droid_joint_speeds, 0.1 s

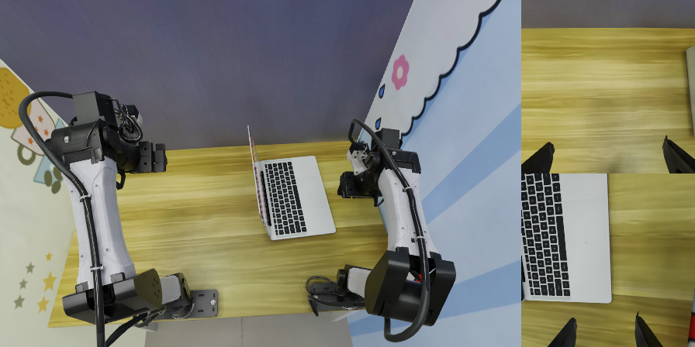R joints -14 71 62 -67 -12 -13, 247 -252 160, 29 16 -94, 3 -99 -15, 46. L joints 13 77 99 -85 7 11, 274 270 311, 47 -1 -88, 1 -100 2, 92. Camera -127 0 867, 54 -1 -84, -5 -100 -2

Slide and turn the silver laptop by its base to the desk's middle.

[-0.01, 0.06, -0.46, 0.32, -0.11, -0.02, 0.51, 0.00, 0.00, 0.00, 0.00, 0.00, 0.00, 0.00]
